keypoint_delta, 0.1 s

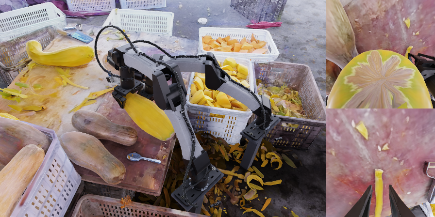R -68 849 943, -14 98 13, 63 -1 78, 35. L -144 747 836, -4 100 2, 60 1 80, 83. Camera 1210, 0 69 73, 100 -1 0

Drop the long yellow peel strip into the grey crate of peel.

R500500500503500504497500497 L502501499477499463527500529
